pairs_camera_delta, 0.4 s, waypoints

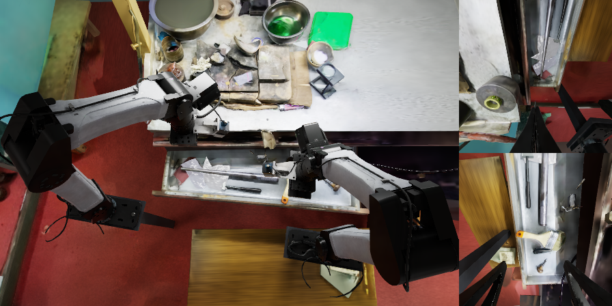R 194 76 824, -12 27 95, 11 -95 29, 87. L -118 -45 770, -2 29 96, -2 96 -29, 2. Camera 792, 0 -30 -95

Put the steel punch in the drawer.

R: position x=+20 y=+3 z=-21 rotation rx=-1.0 ry=-0.4 rz=-1.8 grip=+7 | L: position x=+11 y=+20 z=-24 rotation rx=-0.2 ry=+3.6 rz=+3.1 grip=-2
